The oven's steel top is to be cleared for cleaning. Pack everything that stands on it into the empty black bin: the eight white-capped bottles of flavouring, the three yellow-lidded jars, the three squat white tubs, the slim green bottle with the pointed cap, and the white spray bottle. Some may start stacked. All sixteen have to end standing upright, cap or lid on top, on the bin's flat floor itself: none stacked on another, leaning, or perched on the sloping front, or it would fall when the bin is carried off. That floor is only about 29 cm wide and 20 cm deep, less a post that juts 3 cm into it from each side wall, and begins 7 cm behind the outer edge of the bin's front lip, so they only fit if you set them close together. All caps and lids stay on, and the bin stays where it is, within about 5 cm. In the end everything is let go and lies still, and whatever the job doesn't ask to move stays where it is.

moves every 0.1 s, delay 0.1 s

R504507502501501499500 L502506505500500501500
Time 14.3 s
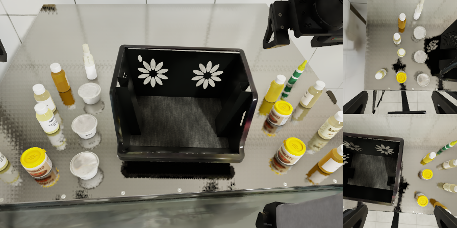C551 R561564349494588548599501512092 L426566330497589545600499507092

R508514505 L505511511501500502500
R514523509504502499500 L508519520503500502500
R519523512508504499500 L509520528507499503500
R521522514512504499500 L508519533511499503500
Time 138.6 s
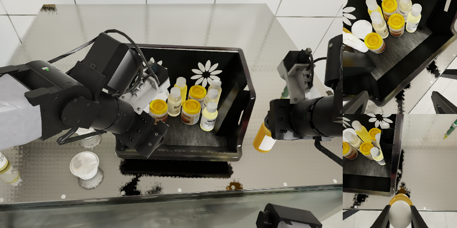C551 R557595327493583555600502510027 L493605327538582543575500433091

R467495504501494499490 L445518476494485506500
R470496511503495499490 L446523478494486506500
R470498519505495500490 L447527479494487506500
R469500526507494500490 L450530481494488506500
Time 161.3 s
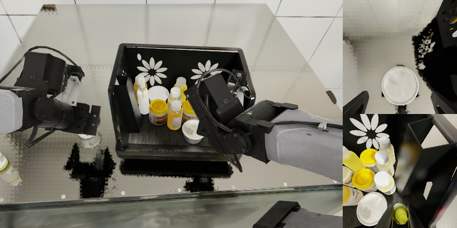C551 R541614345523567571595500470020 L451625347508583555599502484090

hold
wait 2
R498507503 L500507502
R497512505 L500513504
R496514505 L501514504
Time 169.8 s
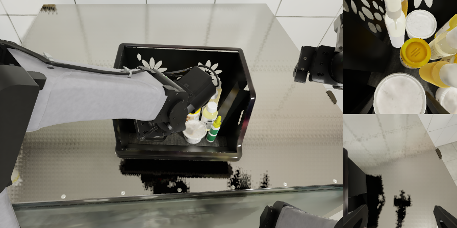C551 R587585352514576563597501477091 L499624345484583554596501527064

hold
hold
hold
L499508502
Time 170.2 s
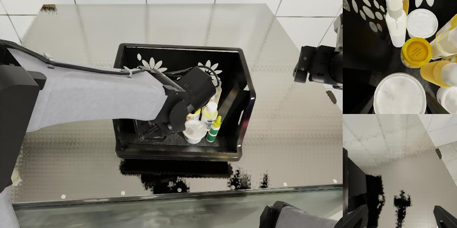C551 R587585352514576563597501477091 L499624345484583554596501527064

L497513504
L496514504
L496515504
L497516503
L497517503
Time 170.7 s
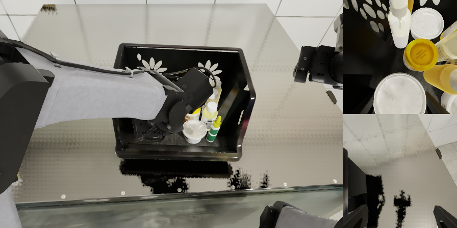C551 R587585352514576563597501477091 L498627346482583553596502529064

L497517503
L498515503
L499515502
L499515502500503499490
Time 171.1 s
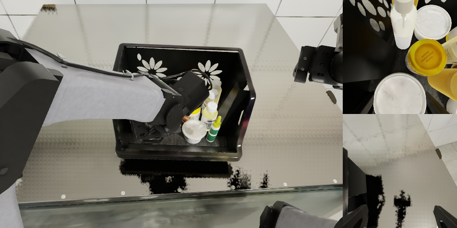C551 R587585352514576563597501477091 L496629347482583553595502530064

L500514501499503499490
L500511500499503499490
L501509499499503499490
L502508498499503499490
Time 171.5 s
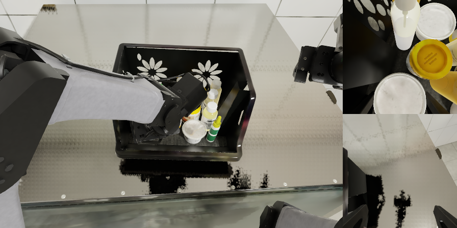C551 R587585352514576563597501477091 L496631347481583553595502530064

L501508498499503499490
L501508498499503499490
L501507498499503499490
L502504499
